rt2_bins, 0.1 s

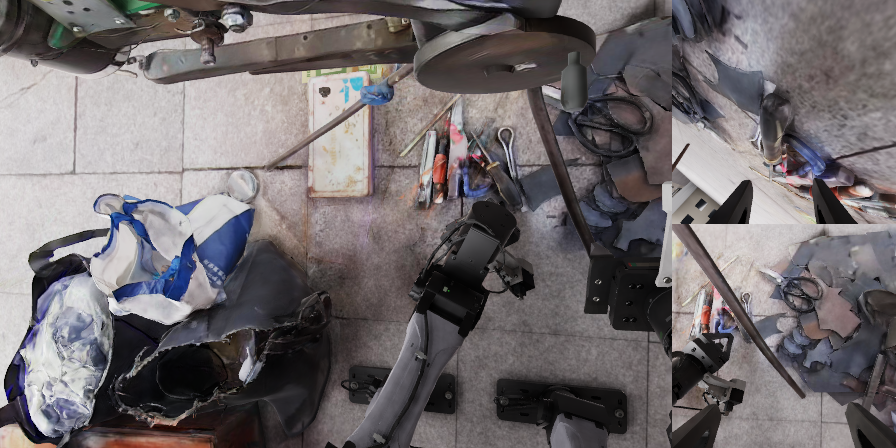R 276 -173 309, 49 2 -87, 1 -100 -2, 92. L 329 -24 75, 50 -24 -83, -45 75 -48, 44. Camera 300 -1 855, 1 30 -96, 0 -96 -30

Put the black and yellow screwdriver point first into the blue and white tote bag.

0 128 128 128 128 128 128 0 128 128 128 129 128 129 131
